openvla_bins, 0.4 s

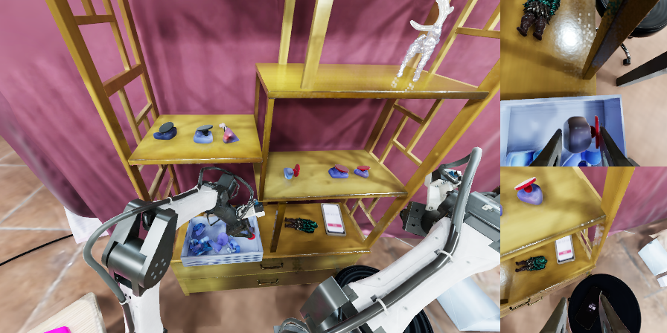R 395 121 475, 24 6 97, 94 24 -25, 29. L -5 233 699, 60 65 46, 9 52 -85, 34. Camera 724, 3 -78 -63

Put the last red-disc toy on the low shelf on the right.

128 128 128 128 128 128 81 132 152 97 148 114 128 85
